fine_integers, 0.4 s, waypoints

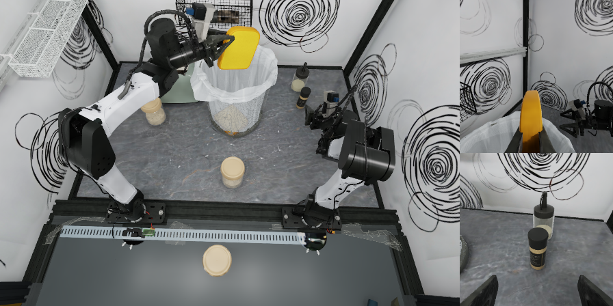R 400 -345 131, 96 18 -22, 18 -98 -1, 80. L 400 -8 421, 46 -89 6, -89 -46 6, 14. Camera -199 -24 863, 47 1 -88, 3 -100 1
40040,-34490,13121,-23576,-2062,-18807,7952,40039,-754,42149,15068,-8544,15476,1417

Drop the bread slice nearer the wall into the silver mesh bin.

40044,-34489,13125,-23587,-2065,-18803,8018,40086,-597,42546,14865,-8599,15524,1753
